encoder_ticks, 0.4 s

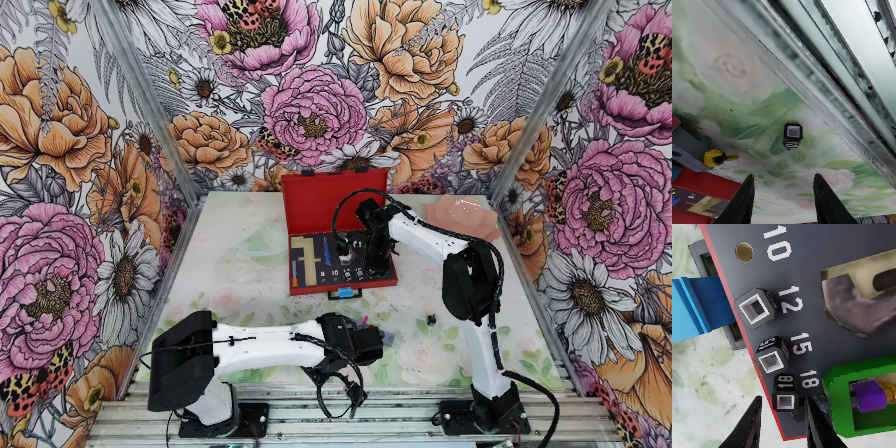R joints 31 127 109 -68 -5 -51, 374 -65 76, 1 11 -99, 99 -15 -1, 32. L joints -73 90 61 -64 -14 61, 108 78 84, 21 13 -97, -69 72 -6, 43. Camera -137 54 881, 65 -1 -76, -1 -100 1
2399,3496,3285,1274,1986,1469,32,1212,3074,2737,1315,1894,2737,43

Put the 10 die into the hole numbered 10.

2399,3485,3280,1280,1986,1468,31,1205,3098,2706,1335,1878,2779,43
